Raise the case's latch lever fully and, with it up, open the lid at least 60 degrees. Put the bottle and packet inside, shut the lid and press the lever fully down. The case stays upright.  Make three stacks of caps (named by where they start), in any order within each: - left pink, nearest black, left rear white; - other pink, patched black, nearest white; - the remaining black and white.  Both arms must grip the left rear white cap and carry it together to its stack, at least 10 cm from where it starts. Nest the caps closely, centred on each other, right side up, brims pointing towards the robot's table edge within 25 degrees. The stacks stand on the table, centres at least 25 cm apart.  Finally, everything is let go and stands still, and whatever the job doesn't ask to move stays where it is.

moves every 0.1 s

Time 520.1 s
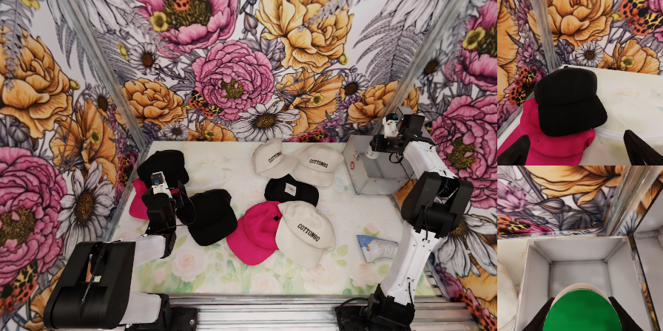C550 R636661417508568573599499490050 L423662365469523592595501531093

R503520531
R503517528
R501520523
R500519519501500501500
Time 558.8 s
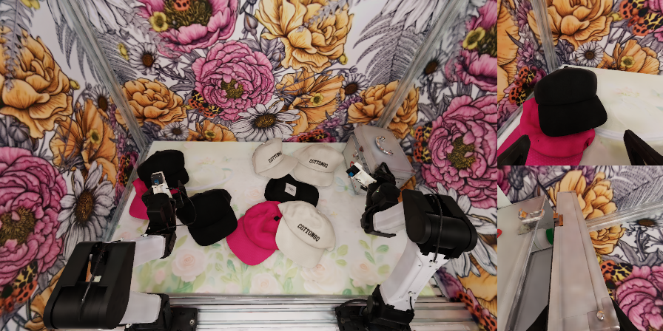C550 R624657382543494590522404484049 L423662365469523592595501531093

R497494494501499498509
R492491490502497497500
R490491481501496496500
R487488477501495495500
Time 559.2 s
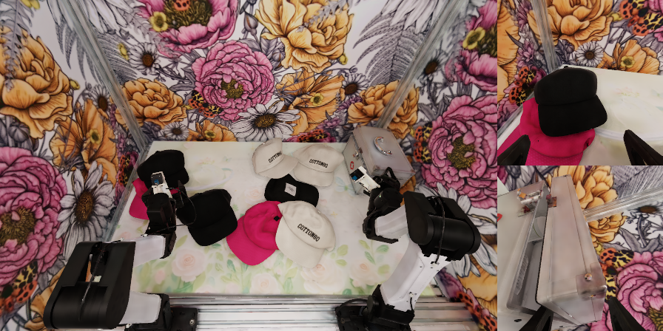C550 R627660376547497588524404484054 L423662365469523592595501531093

R483485476501494494500
R481481477501493494500
R473458490502494494500
R468438503503495495500
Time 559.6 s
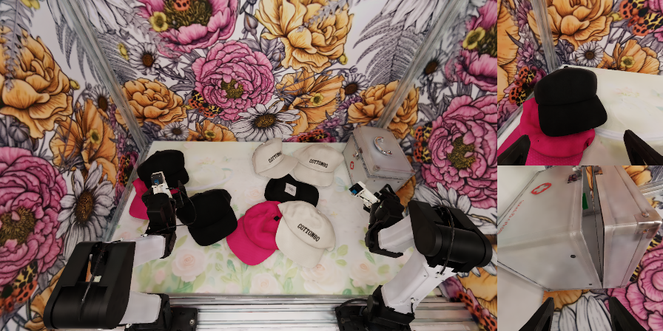C550 R626669365549515586528404500054 L423662365469523592595501531093

R470437512506494494500
R466449515499495497500
R466460515492497499500
R460455517489498501500
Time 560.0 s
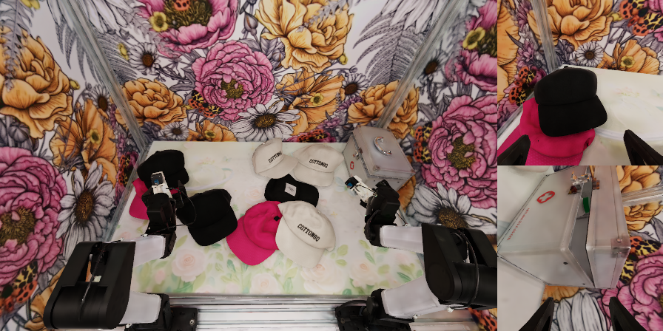C550 R619663366551527582531405512054 L423662365469523592595501531093

R460451517488499502500
R465457520486501503500
R468464521483502504500
R477464531486504503500
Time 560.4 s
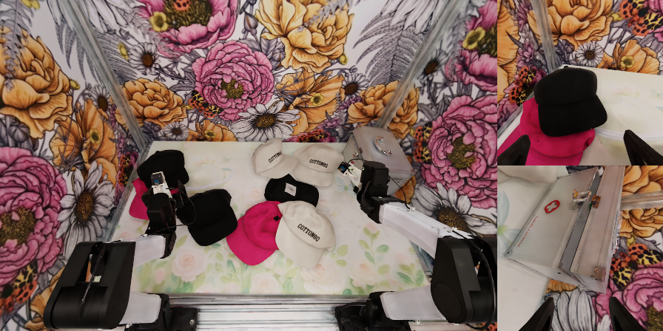C550 R613656371556545570537411528054 L423662365469523592595501531093

R484468540488504502500
R487471540491503502500
R490470542494502502500
R493467545497501502500
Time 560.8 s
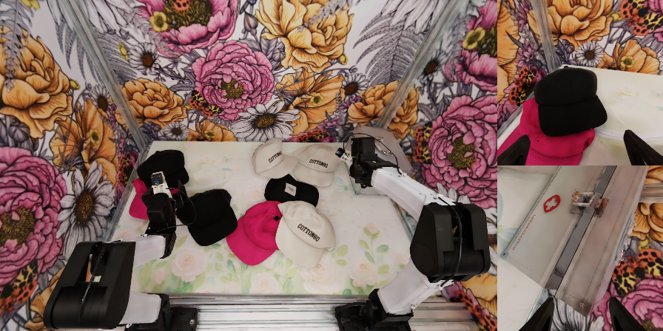C550 R615655381563557552542418540054 L423662365469523592595501531093

R492466541501499502500
R497473536504496501500
R504477532506495501500
R507480535509493501500
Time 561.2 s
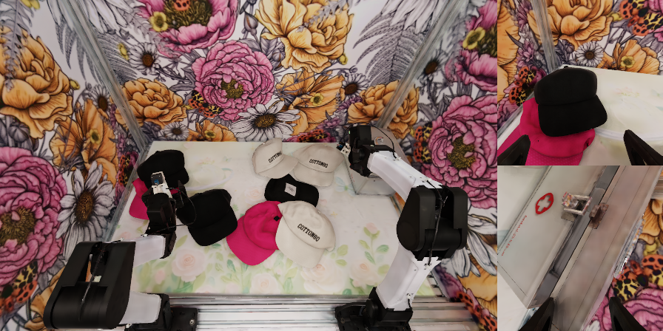C550 R618657386566562543544422544054 L423662365469523592595501531093

R505479539512491501500
R499479536513490501500
R494477535514490500500
R489475534515490500500
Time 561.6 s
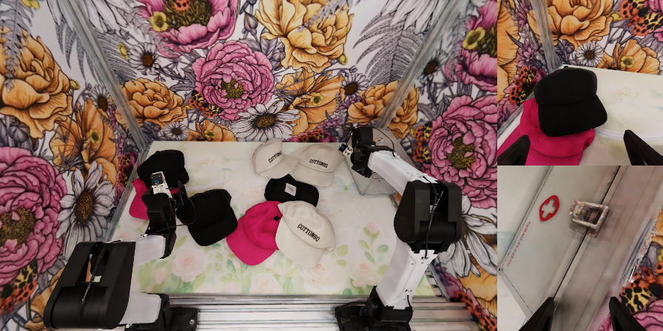C550 R622662388565564541546424545054 L423662365469523592595501531093

R486477532515490499500
R484479530515490499500
R483481529514490499500
R481485528513489500500
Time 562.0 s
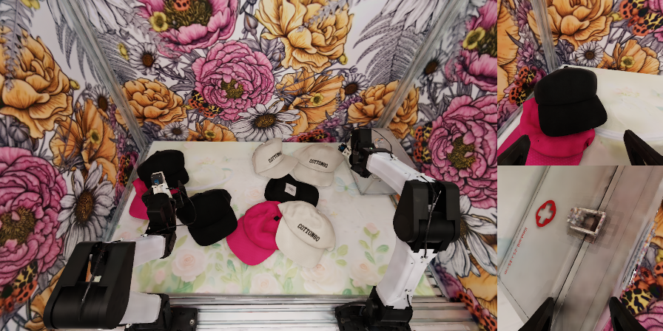C550 R622663390567561542545421542055 L423662365469523592595501531093

R479488527511489501500
R478491526510489501500
R477493525509488502500
R477493525508488502500
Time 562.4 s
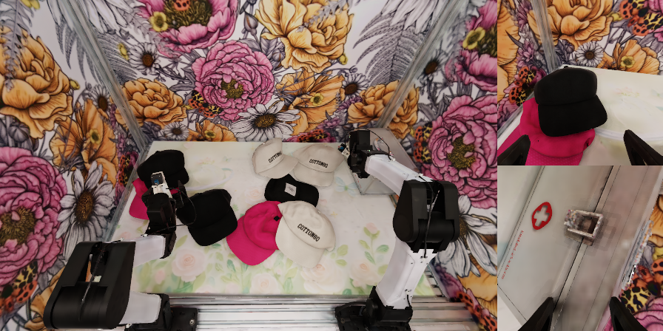C550 R623663390569558544544419538055 L423662365469523592595501531093

R476495525507487503500
R476498524506487503500
R475501524506487503500
R475503524505487503500
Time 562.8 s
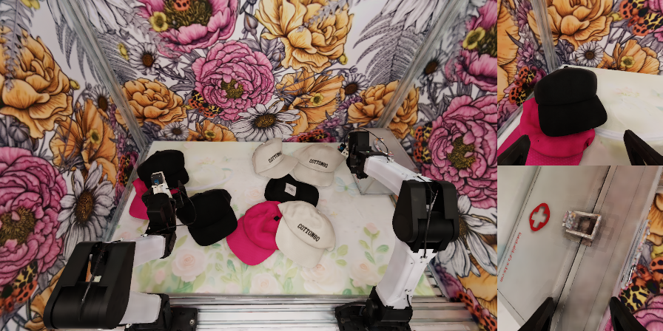C550 R623664390570556544544418536055 L423662365469523592595501531093

R474503524505486504500
R475503523504486504500
R475503523503486504500
R474503523502485505500
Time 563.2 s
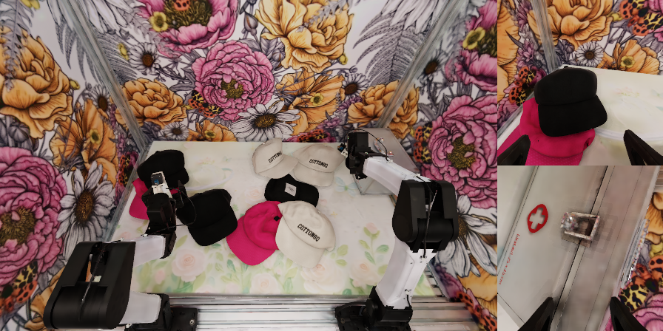C550 R623664391571555545543417534055 L423662365469523592595501531093

R474503522502485505500
R474502522502485505500
R475502523502485505500
R477503522502486505500
R477502522502486505500
R477502522502486505500
R477502521502486505500
R477502521502486505500
R477502521502486505500
R477502521502486505500
R477502521502486505500
R477502521502486505500
R477502521502486505500
R500500500500500500500
hold
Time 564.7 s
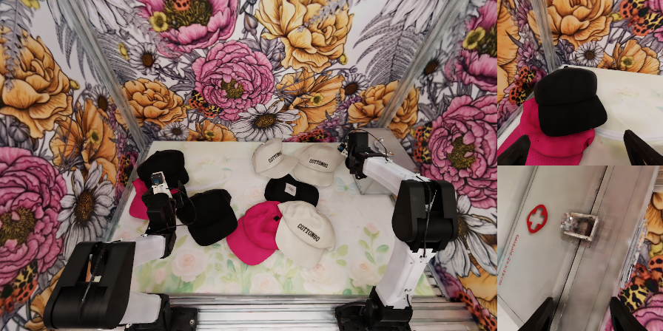C550 R623664391571554544543416534055 L423662365469523592595501531093

R497500501
R496500502
R496500503499497501500
R496500503499497500500
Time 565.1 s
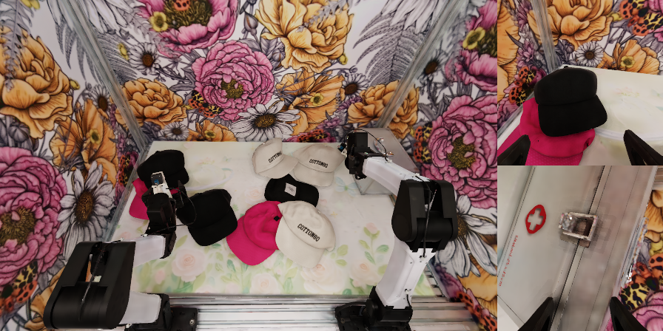C550 R623664391571554544544416532055 L423662365469523592595501531093

R496500503499497500500
R496500503499497500500
R496500503499497500500
R496500503499497500500
R496500502499497500500
R496499502499497500538
R495498502499497500538
R495492505502498501521
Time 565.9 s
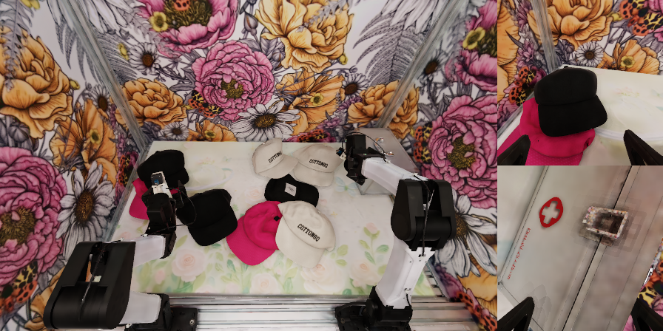C550 R622667389571557541542418539092 L423662365469523592595501531093

R495483508507499501500
R493481508508499501500
R491478508508498500500
R484471508512495497500
R475463508516492494500
R470458518518490493500
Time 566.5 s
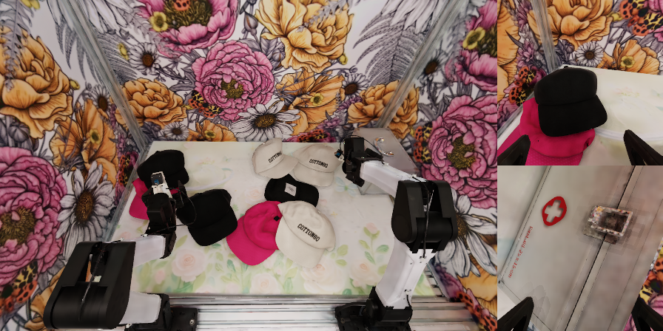C550 R620668388572554544537417541093 L423662365469523592595501531093

R469452530520489493500
R478450543522491495500
R488451546522494496500
R493455543521497497500
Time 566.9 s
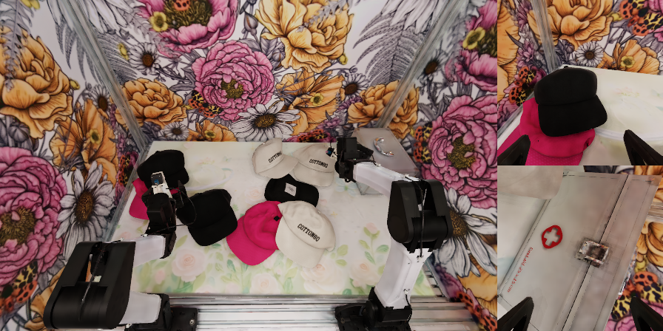C550 R614665395570548553529413541093 L423662365469523592595501531093

R495456540520498498500
R496456536520498499500
R497455534520498499500
R497456530519499499500
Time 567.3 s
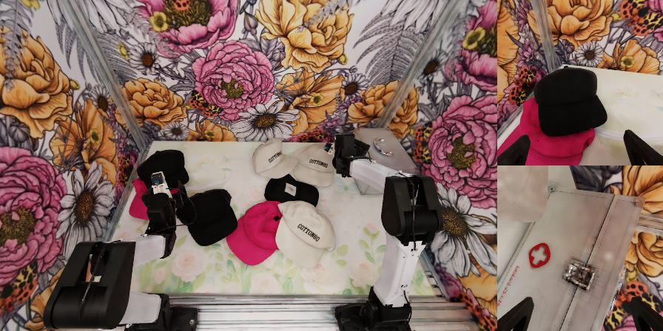C550 R614664402569544557525411539093 L423662365469523592595501531093

R496458525518499500500
R499459522518499501500
R502460520517500501500
R504461520517500502500
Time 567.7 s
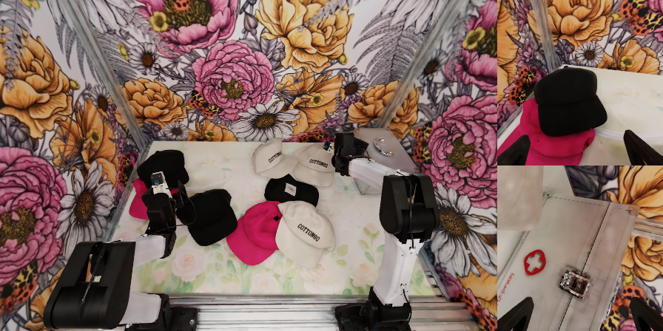C550 R614664404569543558524411538093 L423662365469523592595501531093

R506462520517500502500
R507462519517501502500
R504461518517501502500
R501460517517500501500
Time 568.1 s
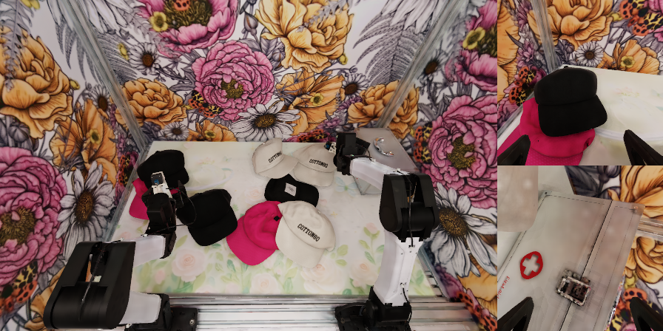C550 R616665405569544558524411539093 L423662365469523592595501531093

R499460516517500501500
R499460516517500501500
R500460515517501502500
R500461514517501502500
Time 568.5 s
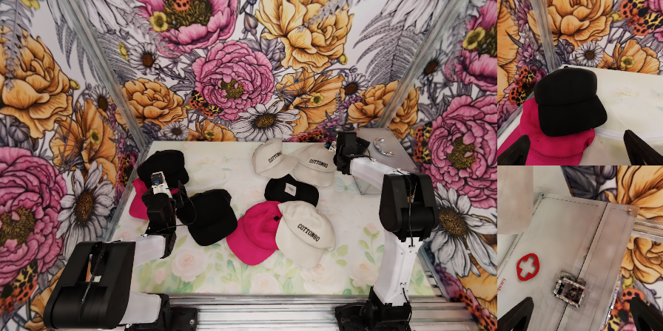C550 R616663407569542559523410537093 L423662365469523592595501531093

R500463513516501502500
R500470509513501502500
R500477506510501502500
R500482503507501501500
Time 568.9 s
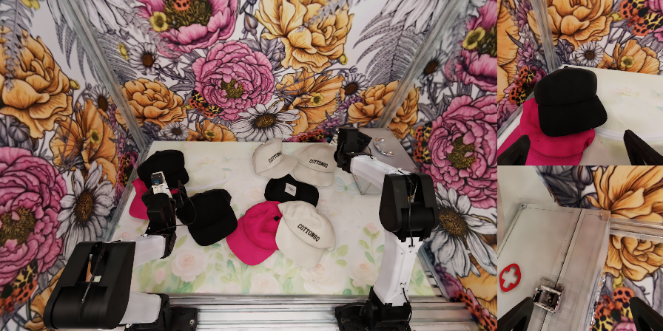C550 R615658410569537562524407528093 L423662365469523592595501531093

R500486500505500501500
R500490499
R500493498
R500499498
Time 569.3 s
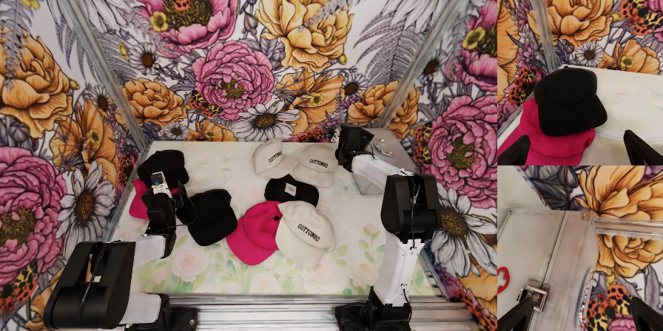C550 R615653410569534564525406523093 L423662365469523592595501531093

R500505498
R501507498
R501507498
R500507498
R500507498
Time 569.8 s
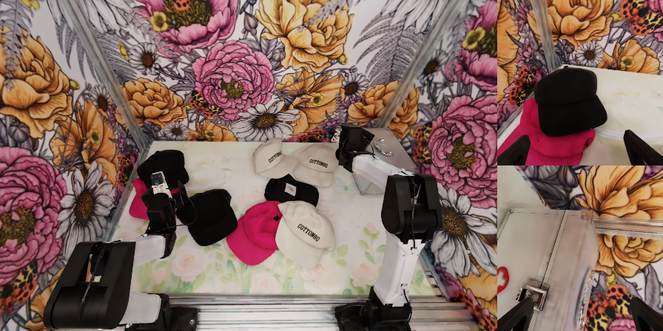C550 R616653410568534564525406523093 L423662365469523592595501531093

R500505499
R500504500
R499503500
R500502500
R501503500499501499500
R503504500
R504504500499502499500
R506505500499503499500
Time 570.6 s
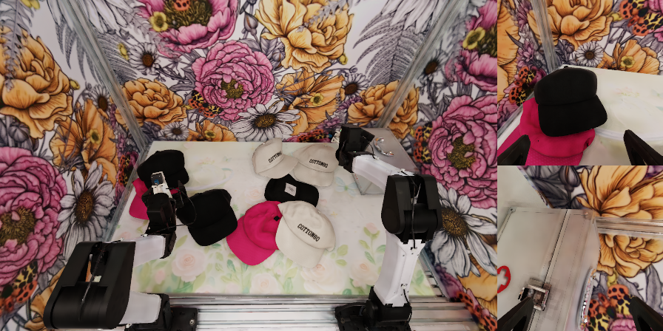C550 R616654410568535564525406524093 L423662365469523592595501531093

R507506500499503499500
R507507500499504499500
R507508500499504499500
R505510500499504499500
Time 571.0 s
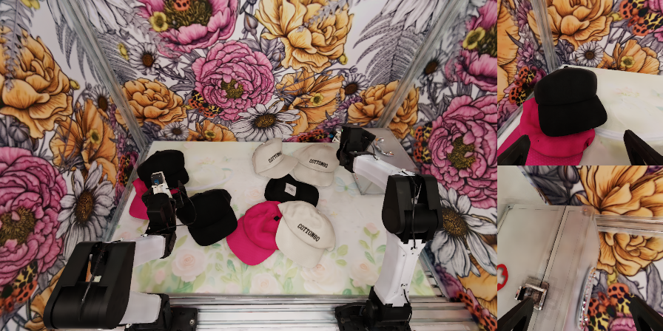C550 R617654409569535563525406523093 L423662365469523592595501531093

R504513501499503499500
R504515501499503499500
R504517501498503499500
R504519501499503499500
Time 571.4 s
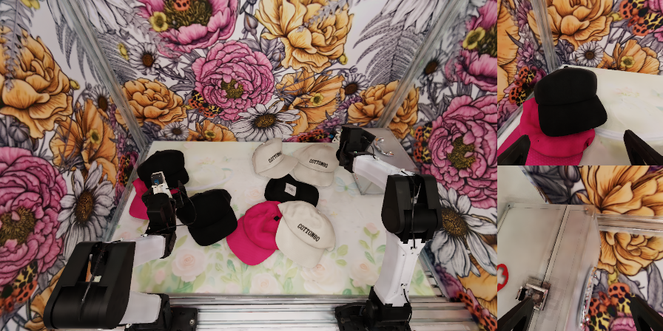C550 R617655409570535563525406524093 L423662365469523592595501531093

R504519501
R504519501
R505519501
R506519501
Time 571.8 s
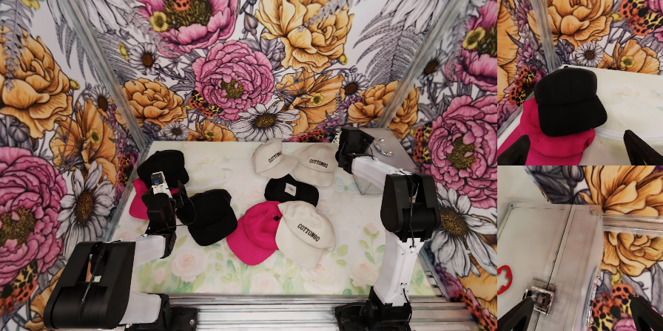C550 R617657409570535563525406523093 L423662365469523592595501531093

R507519501
R508518501
R508517501
R509517500
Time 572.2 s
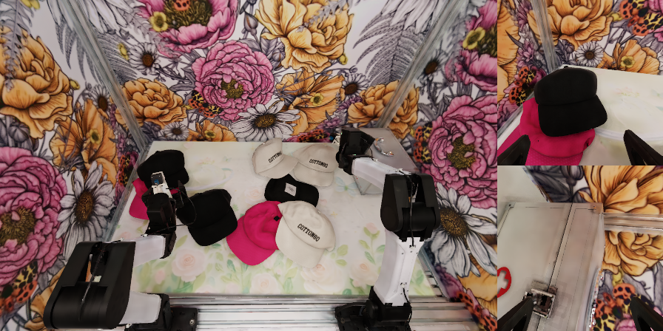C550 R618658409570534563526406522093 L423662365469523592595501531093

R509518500497501499500
R507519500497501499500
R507518500496501499500
R507518499496502499500
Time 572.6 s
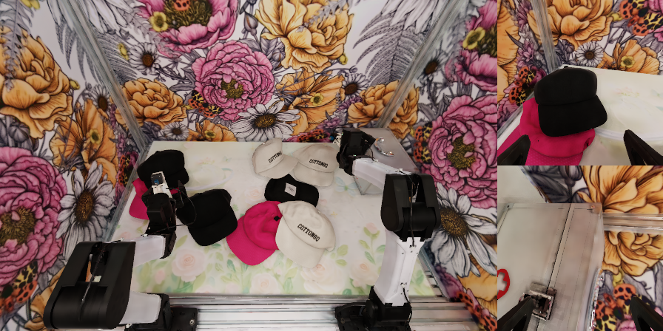C550 R619658410570533563526406521093 L423662365469523592595501531093

R507518499496502498500
R506518499496502498500
R506517499496502498500
R506515497495502499500
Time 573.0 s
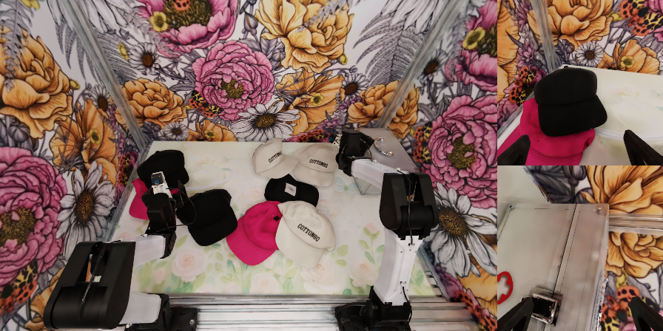C550 R619661410570534563526406522093 L423662365469523592595501531093

R505509497496502499500
R502500497
R500499498
R500499498
R500499498
R500499498
R500499498
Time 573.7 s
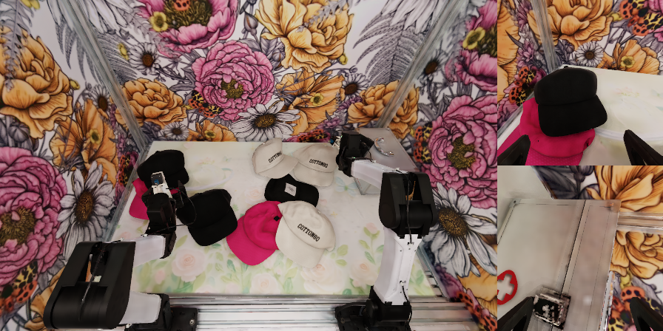C550 R620662410571534562525406523093 L423662365469523592595501531093

R501499498
R500499498
hold
hold
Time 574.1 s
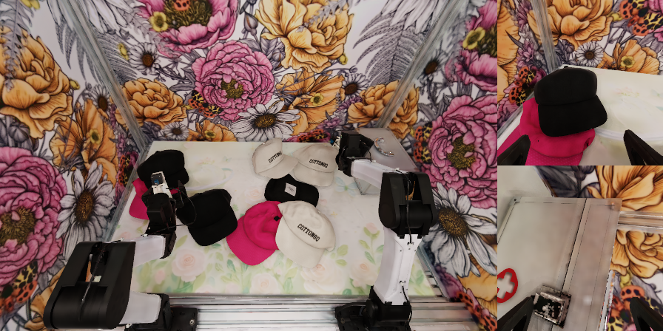C550 R620663409572535561525406524093 L423662365469523592595501531093

hold
R500498501
R493495504504498501500
R486492506506497502500
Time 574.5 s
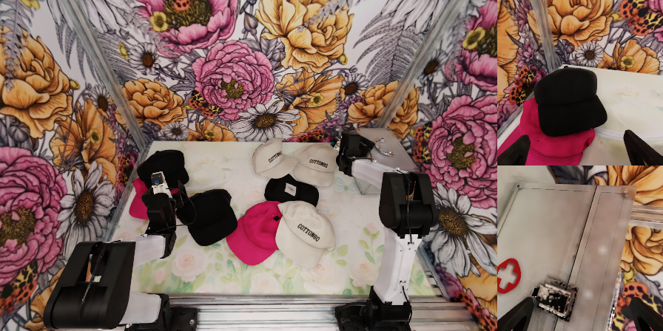C550 R622664408573536557525407528093 L423662365469523592595501531093

R480491507506497502500
R477490506506497502500
R477490507506497502500
R476489507506497503500
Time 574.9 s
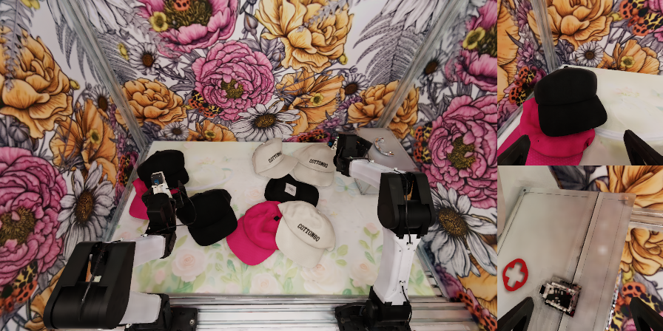C550 R619664407574536557524407529093 L423662365469523592595501531093

R479488507507497503500
R480486507507498503500
R480484508508498503500
R479483508508497503500
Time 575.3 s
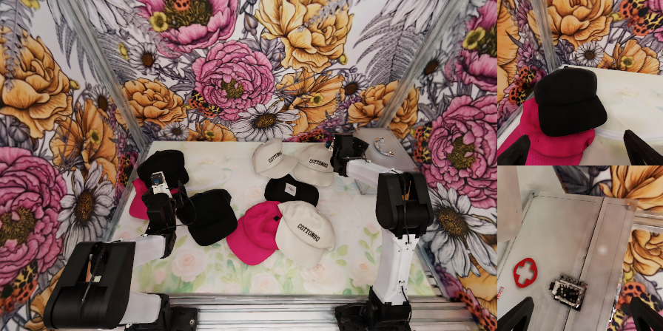C550 R616665407574537557524408530093 L423662365469523592595501531093

R479482509509497503500
R482481509509497503500
R485481509509498503500
R487482509509498503500
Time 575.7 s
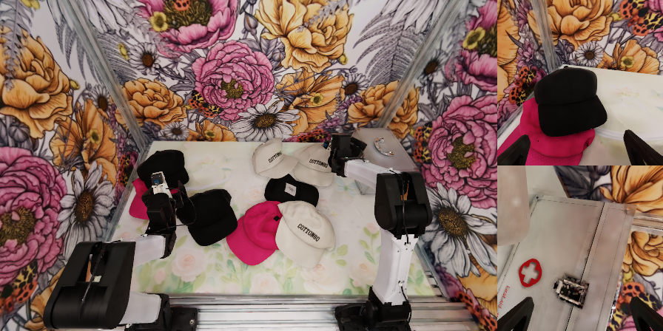C550 R614665407573537557523408530093 L423662365469523592595501531093

R488481509509498503500
R487481510509497503500
R487481510509497503500
R488482509508497503500
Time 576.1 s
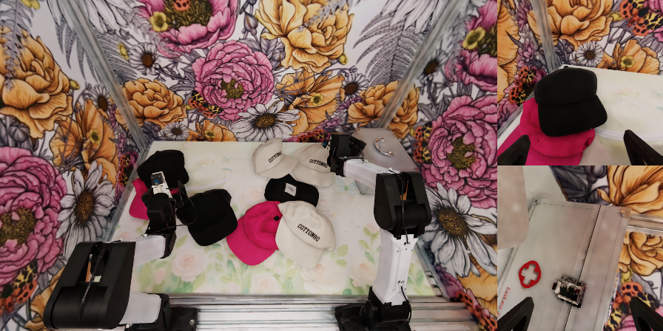C550 R613664407573536558524407528093 L423662365469523592595501531093

R492485508507498503500
R496488505505499502500
R499491503504499501500
R499494501
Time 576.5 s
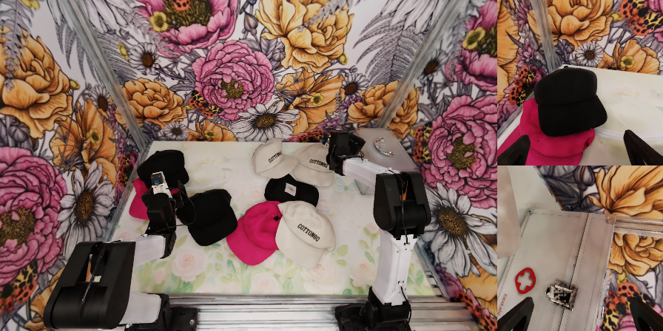C550 R611661409572534560525406523093 L423662365469523592595501531093

R500497500
hold
R500504499
R500506498
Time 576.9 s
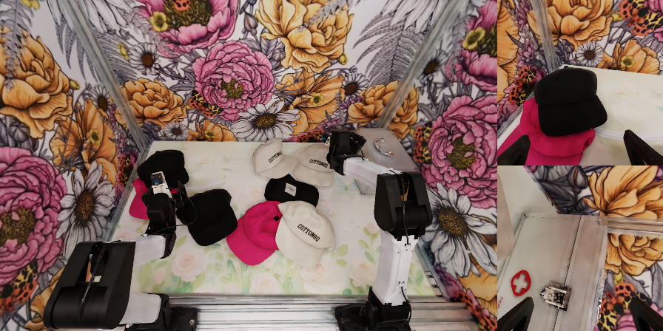C550 R611659410571533562526406521093 L423662365469523592595501531093

R501505498
R501505498
R501505498
R500504499
R500503499
R500502500
R500502500
R488500492498498500495 L497487500500497496500
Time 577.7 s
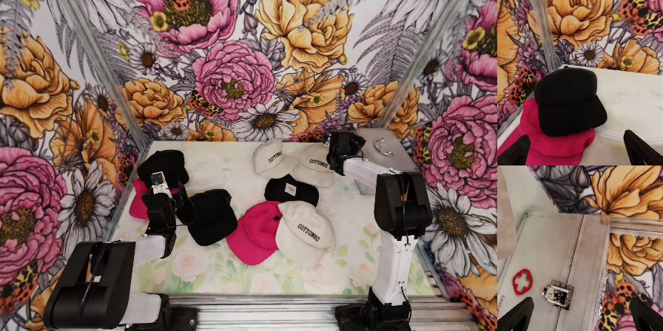C550 R611660409571534561525406523092 L423662364469523592595501531093

R476498483498495500495 L493473499501494491500
R471496481498494500494 L492467500501493490500
R466489480499494501494 L489462499501491488500
R467486481500494501494 L487471497497490486500
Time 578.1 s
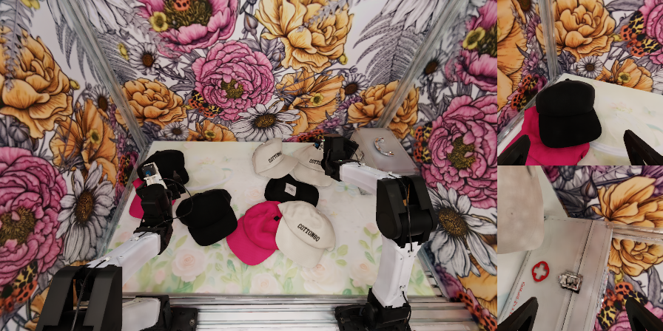C550 R601659403567536565523407527084 L422649365467521592593491535093

R466489476499494501494 L485473495495489485500
R475494481499496501494 L487482495496491488500
R475496481499497501494 L487482494496491488500
R474496479499497501494 L487481493495490487500
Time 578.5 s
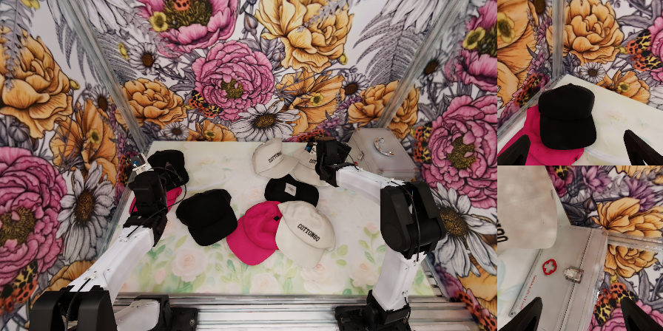C550 R592657399562536570521407530077 L420641365464525590589482541093

R468496473498496501494 L486470493496489485500
R475495479499497501494 L488471493499490488500
R476494479499498501494 L487474492498490488500
R477497477499498500500 L486478491496489487500
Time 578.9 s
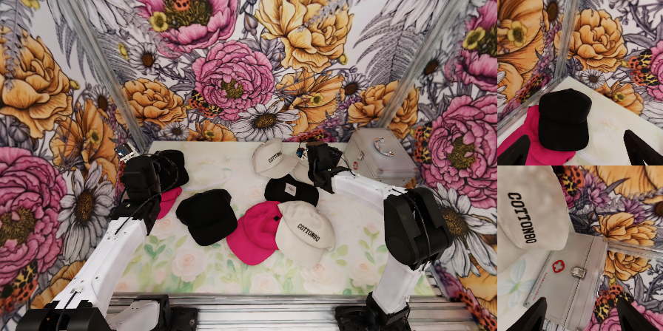C550 R581655392556538574520408533068 L417631365461530587583471547093

R472499473498497500500 L485470492497488485500
R476499478 L487476494498490488500
R477497479499498500500 L488483493496490488500
R477498477499499500500 L487489493494490487500
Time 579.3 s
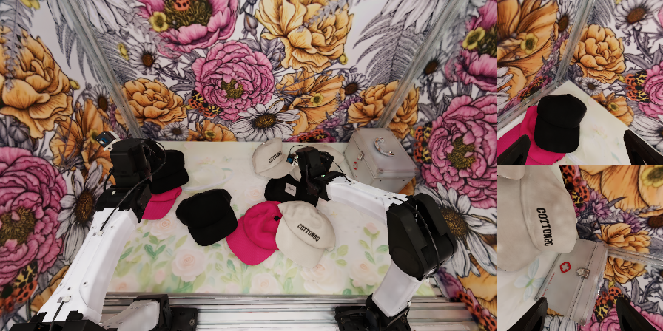C550 R570655385550540577517408536067 L414618364458534584574459554093

R472499473498497500500 L486481493495489485500
R478499478 L488483493496491488500
R479500477498498500500 L490489491496491488500
R479501476498499500500 L491497490495491487500
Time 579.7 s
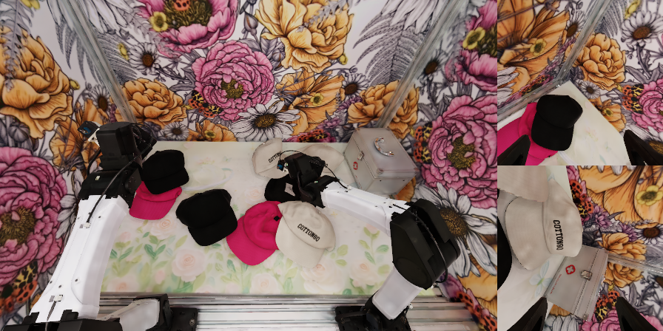C550 R560654379544541579515409539067 L411610364456540581564451559093

R472502472498497499500 L489496490495490485500
R478501478 L491496491497491488500
R480501478499499499500 L492499489497491487500
R480500477498499499500 L493505487497491486500
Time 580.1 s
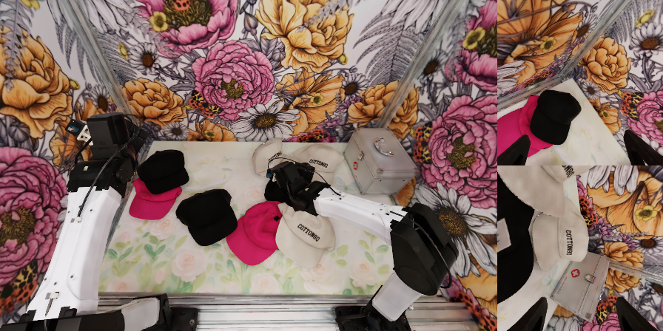C550 R550655372539543581512410542067 L409607361454546577553444564093

R474499474498498499500 L491506487497490485500
R478496480 L493505489498492488500
R478493482501499501500 L495509488498493487500
R477493481501499501500 L495514486498492486500
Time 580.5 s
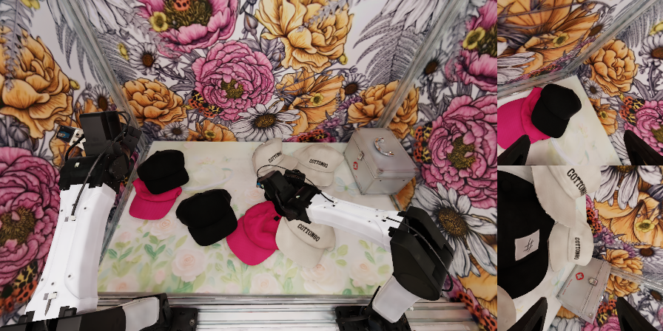C550 R540656365534546582510411545067 L407608358454552573540439568093

R471495477500497500500 L494516484498491485500
R476496482 L496512487499492488500
R477498483500498499500 L496516484500492487500
R477501482499499498500 L496521481500492486500
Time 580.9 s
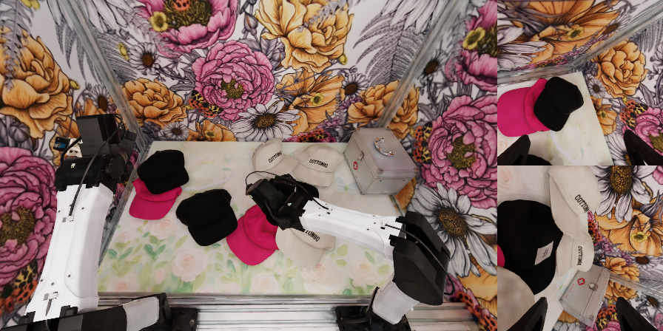C550 R530653358527547584508412546067 L405612355456557569527435571093

R470503479499498498500 L495528477500490485500
R475505483499498498500 L498523481499493488500
R478509483498498497500 L499524482500493488500
R478511482498498497500 L498527481500492487500
